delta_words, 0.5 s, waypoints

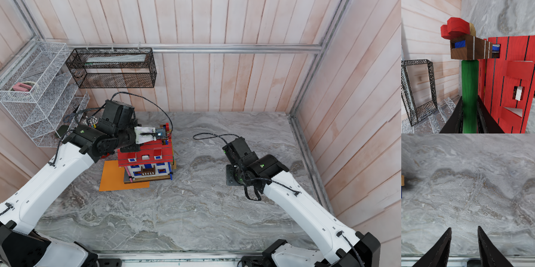R 129 680 375, -1 88 48, 100 0 3, 42. L -207 587 484, 16 71 69, 8 69 -72, 22. Camera 877, 0 77 64, 100 0 0

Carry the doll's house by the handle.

R right 0 tipaway 0 open 1 L left 115 up 2 away 2 tipaway 2 cw 2 close 12
